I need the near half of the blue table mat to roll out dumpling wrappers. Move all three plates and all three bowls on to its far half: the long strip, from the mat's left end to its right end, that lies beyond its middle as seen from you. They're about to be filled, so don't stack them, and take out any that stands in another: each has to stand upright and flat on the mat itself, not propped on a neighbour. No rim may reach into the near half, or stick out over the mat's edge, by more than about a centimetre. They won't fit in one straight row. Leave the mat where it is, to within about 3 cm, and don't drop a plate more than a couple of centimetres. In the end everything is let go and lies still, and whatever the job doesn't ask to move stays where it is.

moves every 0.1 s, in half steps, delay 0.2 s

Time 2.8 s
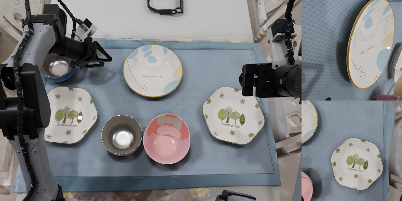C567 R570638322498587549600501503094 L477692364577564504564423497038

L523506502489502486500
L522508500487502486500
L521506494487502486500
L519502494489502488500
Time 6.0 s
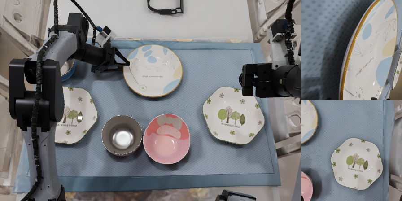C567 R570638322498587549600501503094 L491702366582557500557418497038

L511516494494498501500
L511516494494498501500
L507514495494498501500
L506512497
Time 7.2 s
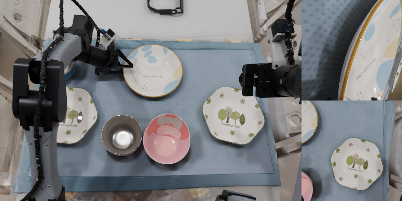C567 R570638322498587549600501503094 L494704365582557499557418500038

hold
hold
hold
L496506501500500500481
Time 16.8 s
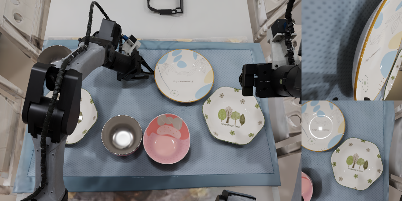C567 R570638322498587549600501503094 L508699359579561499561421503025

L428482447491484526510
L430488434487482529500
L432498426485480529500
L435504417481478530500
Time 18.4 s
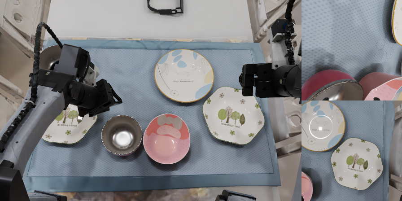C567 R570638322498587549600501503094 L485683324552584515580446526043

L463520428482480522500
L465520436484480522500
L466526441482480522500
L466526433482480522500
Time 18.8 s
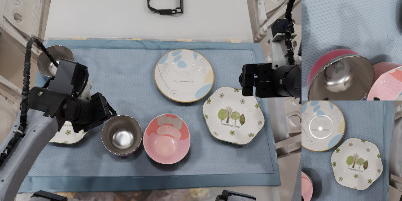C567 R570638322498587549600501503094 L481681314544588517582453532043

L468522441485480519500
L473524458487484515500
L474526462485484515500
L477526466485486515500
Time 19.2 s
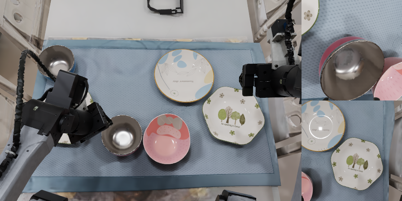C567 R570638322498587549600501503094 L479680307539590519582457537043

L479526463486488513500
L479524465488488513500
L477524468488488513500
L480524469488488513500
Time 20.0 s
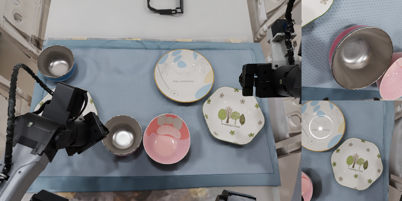C567 R570638322498587549600501503094 L477679301535591520582460541043

L485528487488492511500
L485526487488492511500
L485526487488494511500
L487524488489494508500
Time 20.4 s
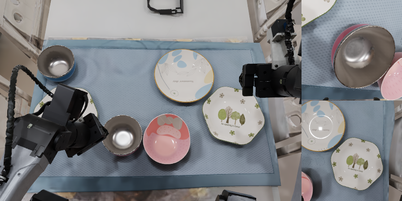C567 R570638322498587549600501503094 L477680300534592519581461543043

L491518494493496505500
L495510497
hold
hold
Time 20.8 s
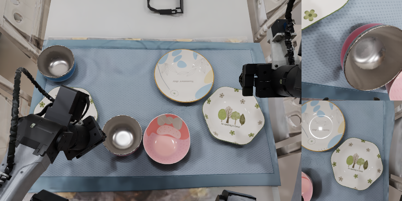C567 R570638322498587549600501503094 L475683299530594516582466546043

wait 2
L509514513504502497500
L517530525509500496500
L519540525507500496500
L521538524507500496500
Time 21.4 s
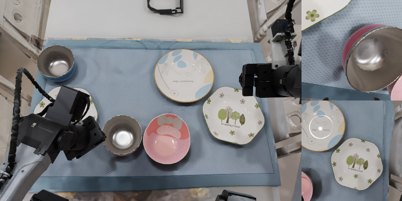C567 R570638322498587549600501503094 L476685299530594516582467547043

L519528525507500496500
L516524521507500496500
L514520520507498496500
L514518518507498496500
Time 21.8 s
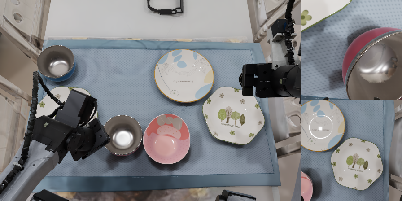C567 R570638322498587549600501503094 L478692300530594515582467547043

L514518518506498497500
L511516516506500499500
L511516516506500499500
L509514515506500499500
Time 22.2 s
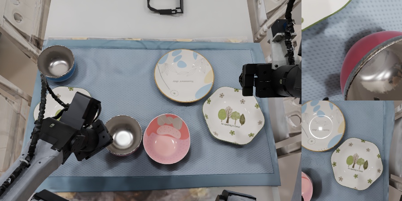C567 R570638322498587549600501503094 L479696301529594515582467547043

L509508513506500497500
L507506513
L508508511
L508510509
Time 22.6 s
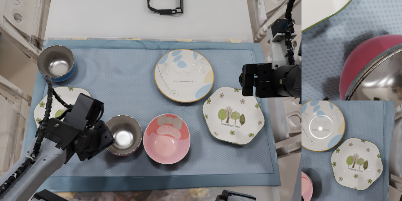C567 R570638322498587549600501503094 L479698301529594515582467547043

L508510509502500500500
L508508509
L505506507
L505502507
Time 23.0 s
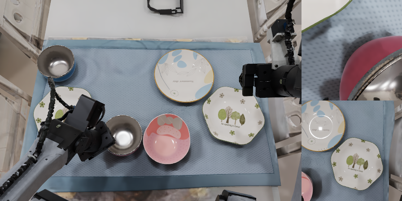C567 R570638322498587549600501503094 L480700301529595514582468547043

L504500507
L504498509
L504496509
L504498507
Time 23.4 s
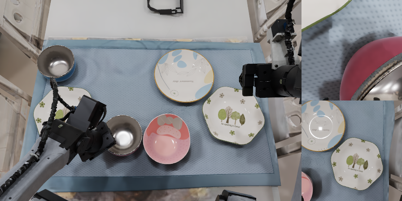C567 R570638322498587549600501503094 L480701301529595514582468547043

L503498506
L503498504
hold
hold
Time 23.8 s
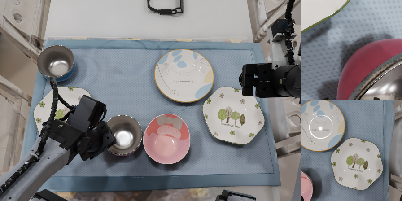C567 R570638322498587549600501503094 L480701302530594516582466546043

hold
hold
L495502497498500500477
L491504496498500500477
L491502496500500500467
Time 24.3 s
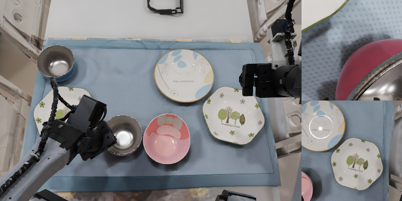C567 R570638322498587549600501503094 L481701302530594516582466546033

L493502495500500500479
L494498499500500498494
L496498501500500498494
L496498501500500498494
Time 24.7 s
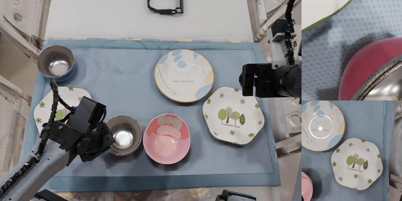C567 R570638322498587549600501503094 L480701301529594516582467547007

hold
hold
L490482482491500504494
L482468463483498509494
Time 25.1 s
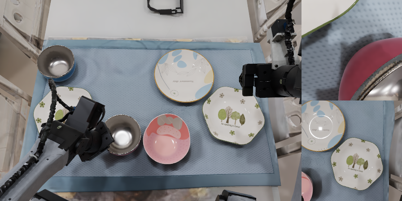C567 R570638322498587549600501503094 L479701301529594516582467547007

L496430491493496504494
L511396526506494499494
L526388579513492493494
L531398606513488493494
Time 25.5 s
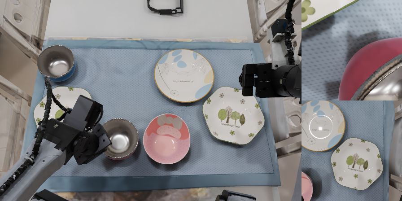C567 R570639322498587549600501503094 L478694299527595512582471549007

L525440607504486497494
L521472598498486500494
L516488582496488501494
L517490586498488500494
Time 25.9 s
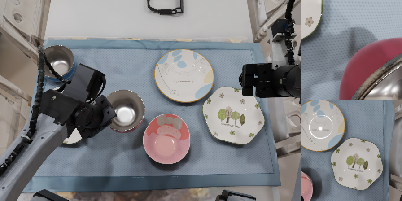C567 R570639322498587549600501503094 L483683317528594518579467551007

L518488592500486498494
L520488590502486498494
L520490590502488498494
L521490594502488500494
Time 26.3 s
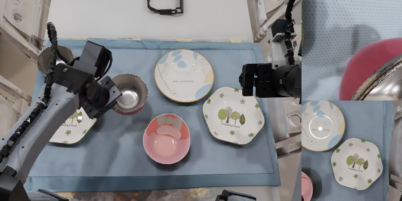C567 R570639322498587549600501503094 L485683329527595517577468555007

L520490592502488500494
L518492592500488500494
L518492590500488500494
L517494584498488500494
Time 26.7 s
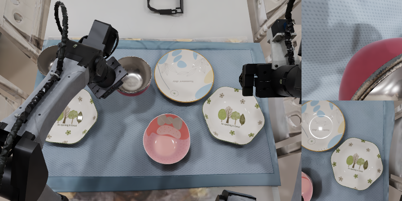C567 R570639322498587549600501503094 L488682342526595518575468558007

L517496584500488500494
L517498584500488498494
L514498571500488498494
L514502573500488498494
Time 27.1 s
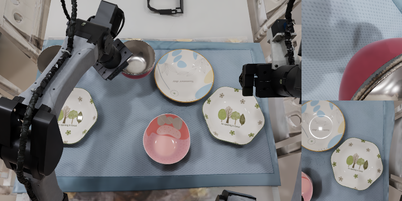C567 R570639322498587549600501503094 L491682358526594520572467561007

L514506569500490500494
L516508570502490500494
L512516559502490500494
L509520543500492500494
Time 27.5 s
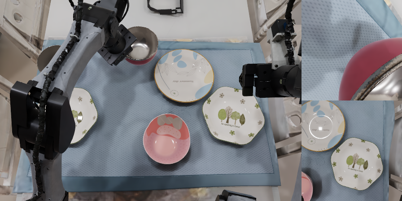C567 R570639322498587549600501503094 L494682369526594522570466563007

L505518538500492498494
L507516533502492498494
L506512529502492498494
L504512522502494500494
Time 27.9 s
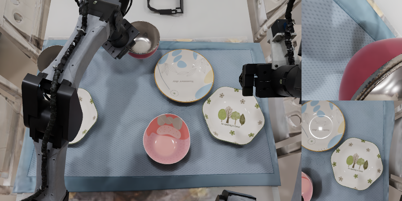C567 R570639322498587549600501503094 L495685372525594522569466564007

L506514519
L505518517
L505522515502494500494
L505526513
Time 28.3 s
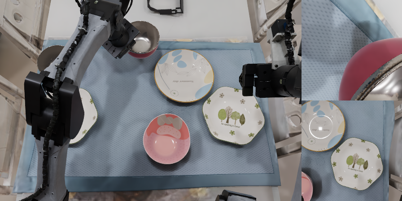C567 R570639322498587549600501503094 L495686373525594522569466565007

L504522511
L505518513
L507514513
L507514513
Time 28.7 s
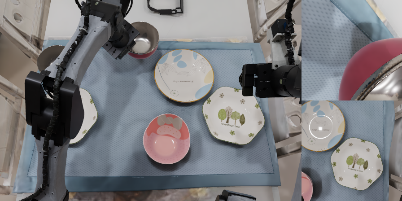C567 R570639322498587549600501503094 L495687373525594523568467565007

L506514511
L504514511
L504512509
L505510507
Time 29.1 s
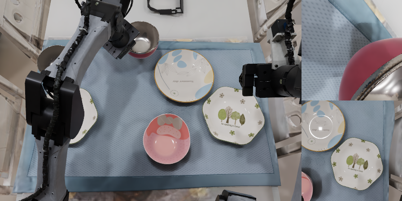C567 R570639322498587549600501503094 L495688374525594523567466566007

L505504503
L502498502
L500494502
L500494500
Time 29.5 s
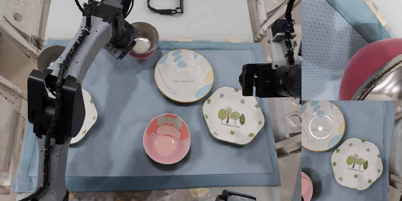C567 R570639322498587549600501503094 L495690375524594523567467567007

L502496500
L500496500
L500496500
L500496500
L502496500
L500496500
L500496500
L500496500
L500496500
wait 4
L505510507502502502494
L513522514507504503494
L511534512507504503494
L510546508505504503494
L506554499
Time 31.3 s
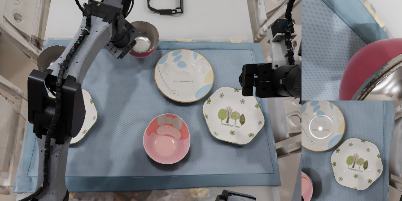C567 R570639322498587549600501503094 L495690377524593526567465566007

L502544500
L502536500
L502534500498502502494
L501538496
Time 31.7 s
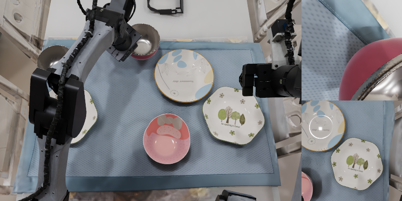C567 R570639322498587549600501503094 L496694376524594526567465565007

L501536494
L500540492494502503494
L500542490493502504494
L500534492494502503494
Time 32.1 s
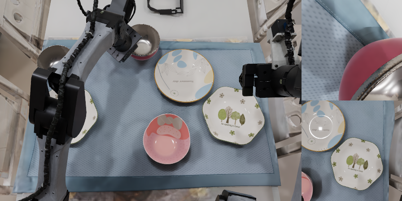C567 R570639322498587549600501503094 L496696376524594526567465565007

L500532492494502503494
L501530494496502503494
L501530494
L501530494496502503494
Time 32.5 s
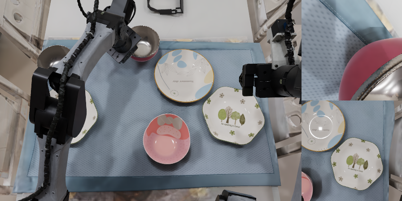C567 R570639322498587549600501503094 L496697376523594526567465565007

L500528492494502503494
L501524494
L501518496
L499508496
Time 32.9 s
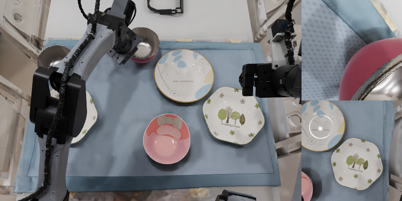C567 R570639322498587549600501503094 L496699376523594524568467566007

L500500498
hold
hold
hold
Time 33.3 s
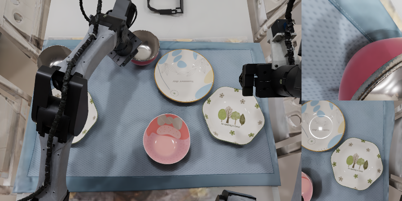C567 R570639322498587549600501503094 L496701375522595523568468566007

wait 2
L500498500502500500526
L500498500502500500526
L500498500500500500519
L499498496
L499498496
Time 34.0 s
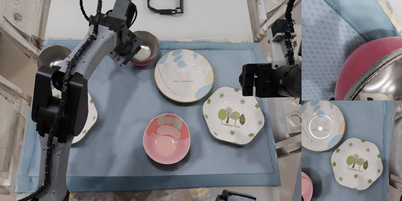C567 R570639322498587549600501503094 L496701376523594524568467565031

L497498496
L487482476493500504500
L475468456485500507500
L462444454486504511500
L451420461492510512500
L450414475499524516500
L442422485502532520500
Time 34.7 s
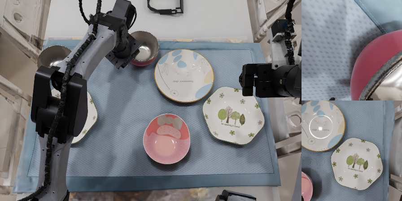C567 R570639322498587549600501503094 L494699370519597516571475566031

L436442486501540524513
L433460483499544527513
L433470481498546529506
L433470483498548529500
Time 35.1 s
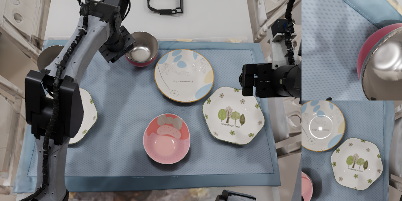C567 R570639322498587549600501503094 L487690369513598515584481552044

L434468486500548529500
L435468488501548528500
L433472489500548529500
L433468491501548528500
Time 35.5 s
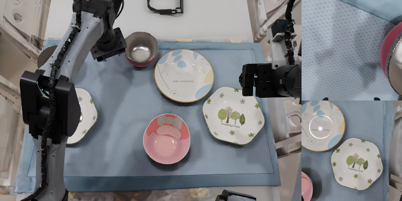C567 R570639322498587549600501503094 L479689367503599511595494530044

L433466489501548528500
L433464489502548530500
L432468485500548531500
L432474485498548531500
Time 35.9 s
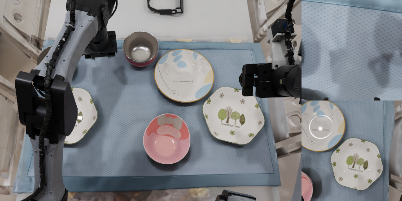C567 R570639322498587549600501503094 L470687366492599512600508504044

L431480483498546529500
L432480485498546529500
L438478488499544527500
L446476494502540522500
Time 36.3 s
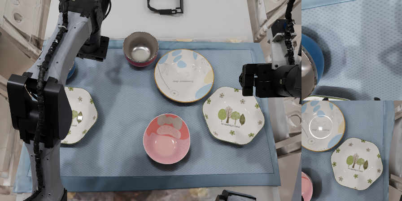C567 R570639322498587549600501503094 L462687362482598511597519483044

L455478497502534518500
L461478498503528516500
L465480497502522512500
L469482496502520510500
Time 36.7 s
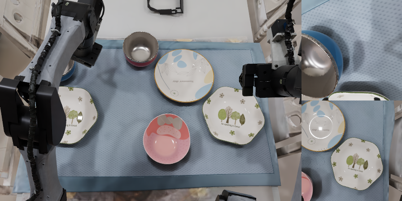C567 R570639322498587549600501503094 L456686360476596512589527464044

L471482496502518510500
L471482496504516509500
L475482495504512507500
L480482500505508505500
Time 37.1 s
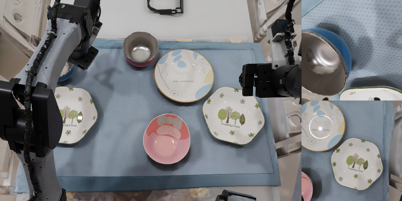C567 R570639322498587549600501503094 L453686358472595513583530454044

L484482503505502503500
L486484503
L488486502
L488486502506498501500
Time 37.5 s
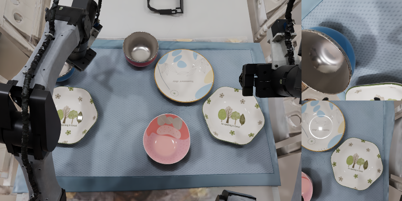C567 R570639322498587549600501503094 L452686358471595514581532450044

L490486502506498501500
L494488501
L498494500
hold
